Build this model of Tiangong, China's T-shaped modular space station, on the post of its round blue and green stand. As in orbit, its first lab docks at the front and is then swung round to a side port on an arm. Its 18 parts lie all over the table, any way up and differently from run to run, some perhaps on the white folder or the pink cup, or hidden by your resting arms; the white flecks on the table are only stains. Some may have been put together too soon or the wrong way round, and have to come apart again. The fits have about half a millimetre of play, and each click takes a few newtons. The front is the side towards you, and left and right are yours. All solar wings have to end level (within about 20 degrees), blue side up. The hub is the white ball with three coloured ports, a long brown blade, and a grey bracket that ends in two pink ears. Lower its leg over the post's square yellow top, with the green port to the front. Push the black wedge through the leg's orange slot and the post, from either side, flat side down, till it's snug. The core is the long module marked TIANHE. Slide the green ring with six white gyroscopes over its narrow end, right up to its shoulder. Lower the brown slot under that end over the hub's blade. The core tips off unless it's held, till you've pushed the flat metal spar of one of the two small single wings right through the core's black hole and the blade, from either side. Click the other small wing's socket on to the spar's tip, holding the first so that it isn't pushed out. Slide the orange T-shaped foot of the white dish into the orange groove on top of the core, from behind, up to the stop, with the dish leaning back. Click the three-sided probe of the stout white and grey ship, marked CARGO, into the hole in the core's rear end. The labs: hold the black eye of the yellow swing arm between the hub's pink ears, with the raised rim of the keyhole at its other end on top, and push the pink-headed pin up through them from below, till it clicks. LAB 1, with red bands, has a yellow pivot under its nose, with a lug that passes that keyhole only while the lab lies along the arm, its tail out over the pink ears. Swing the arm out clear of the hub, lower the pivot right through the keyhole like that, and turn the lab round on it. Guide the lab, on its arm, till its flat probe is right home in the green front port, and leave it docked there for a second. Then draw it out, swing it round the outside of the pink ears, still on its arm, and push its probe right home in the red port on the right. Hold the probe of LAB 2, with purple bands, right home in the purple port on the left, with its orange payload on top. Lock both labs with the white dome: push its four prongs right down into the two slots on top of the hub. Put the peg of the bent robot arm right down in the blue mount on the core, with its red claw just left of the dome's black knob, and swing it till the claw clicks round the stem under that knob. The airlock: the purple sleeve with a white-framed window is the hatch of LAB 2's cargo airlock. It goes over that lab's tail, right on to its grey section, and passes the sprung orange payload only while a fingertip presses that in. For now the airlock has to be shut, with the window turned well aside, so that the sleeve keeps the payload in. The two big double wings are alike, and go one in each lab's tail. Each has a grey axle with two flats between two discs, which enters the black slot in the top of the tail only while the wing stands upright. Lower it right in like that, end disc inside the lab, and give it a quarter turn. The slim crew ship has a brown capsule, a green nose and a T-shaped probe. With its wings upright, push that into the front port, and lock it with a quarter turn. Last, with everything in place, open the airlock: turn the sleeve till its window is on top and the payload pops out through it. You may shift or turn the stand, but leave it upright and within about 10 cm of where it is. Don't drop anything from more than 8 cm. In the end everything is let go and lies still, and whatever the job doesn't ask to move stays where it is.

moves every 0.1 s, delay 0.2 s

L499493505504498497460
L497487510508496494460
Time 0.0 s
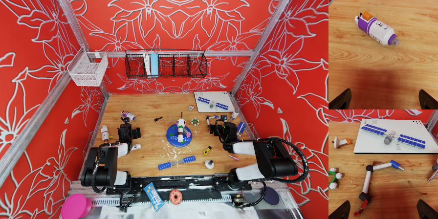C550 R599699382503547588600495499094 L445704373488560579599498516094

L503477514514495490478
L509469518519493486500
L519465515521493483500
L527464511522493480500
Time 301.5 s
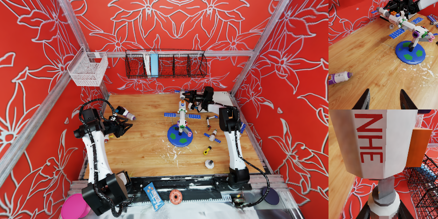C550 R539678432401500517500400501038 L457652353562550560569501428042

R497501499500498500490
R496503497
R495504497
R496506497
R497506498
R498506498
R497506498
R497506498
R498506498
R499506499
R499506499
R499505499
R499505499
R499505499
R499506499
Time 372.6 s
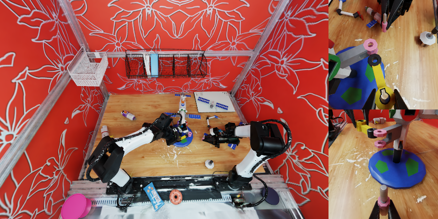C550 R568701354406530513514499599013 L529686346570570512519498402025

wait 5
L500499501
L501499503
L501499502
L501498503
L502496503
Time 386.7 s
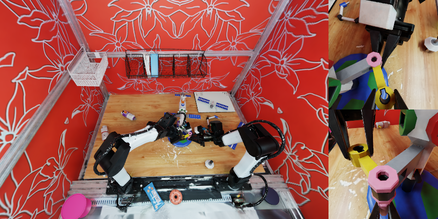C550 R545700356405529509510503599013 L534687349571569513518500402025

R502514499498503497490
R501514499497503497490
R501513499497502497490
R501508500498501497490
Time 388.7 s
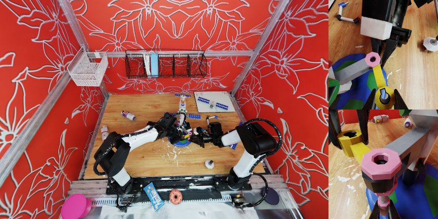C550 R545704355406533510513505599013 L534687349571569512518499402025

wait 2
R497500499502498501490
R495500500505497501490
R495500500505497501490
R496500500504497501490
R497501500
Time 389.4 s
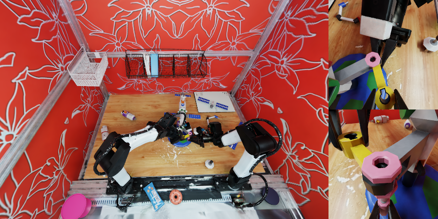C550 R545704356406532510512503599013 L534687349571569512518499402025

R498502499
R498503499
R499503499
R499503499
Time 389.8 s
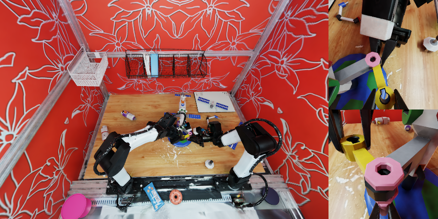C550 R544703356406531510511500599013 L534687349571569512518499402025

R499502499
hold
hold
R501500501499501500490
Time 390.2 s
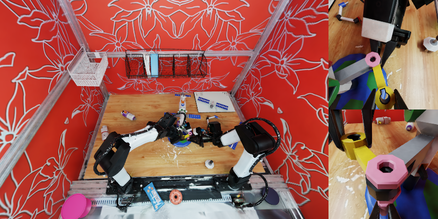C550 R544704356405531509510500600013 L534687349571569512518499402025

R503500502
R503500502
R502499502499502500490
R502499501
R502498501
R503498501
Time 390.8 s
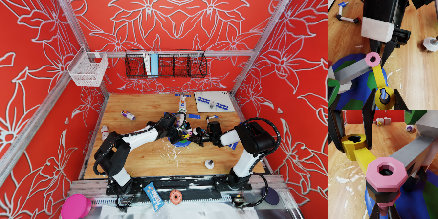C550 R544703356405531509509500600013 L534687349571569512518499402025

R503497501
R503497501
R503497501
R503497501
R503497501
R502497500
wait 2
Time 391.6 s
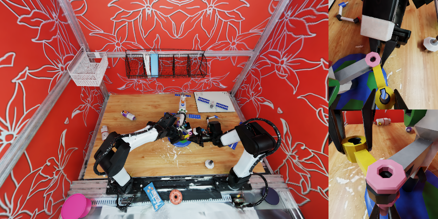C550 R544703356405530509509500600013 L534687349571569512518499402025

hold
R501498500
R501495501
R501494501
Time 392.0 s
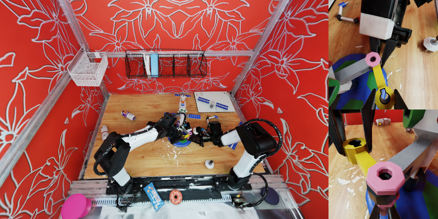C550 R544702356405531509510502599013 L534687349571569512518499402025

R500491501
R500489501
R499488502503499502490
R499485502504498502490
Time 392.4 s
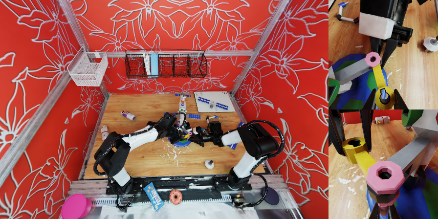C550 R544702355406533510512504599013 L534687349571569512518499402025

R498482502505498503490
R498482503505498503490
R497482504506497504490
R496486503505496504490
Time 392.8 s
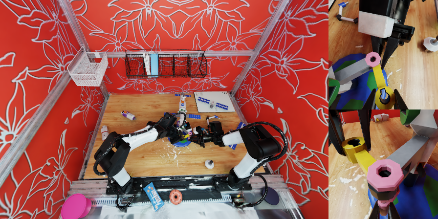C550 R545702355407535511514505599013 L534687349571569512518499402025

R496490502504496503490
R496490502504496503490
R496490502504497503490
R496491502505497503490
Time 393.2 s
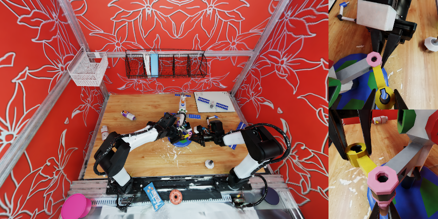C550 R545700355407534511514505599013 L534687349571569513518500402025

R497491503505497503490
R497491502505498503490
R497492502504498503490
R500500500500500500490
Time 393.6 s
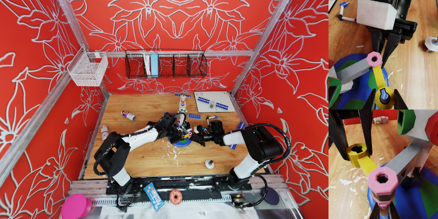C550 R545700355406533511513504599013 L534687349571569513519500402025

R500500500500500500490
hold
hold
R500502500
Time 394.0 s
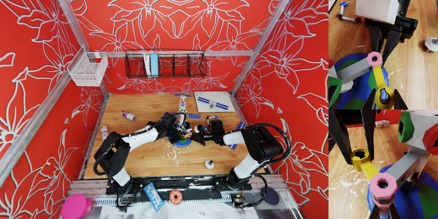C550 R545698356405531510511502599013 L534687349571569513519500402025

R500503500
R501503500
R499503501501500501490
R499503502503500504490
R499503502503500504490
R499503501502500503490
R500502501
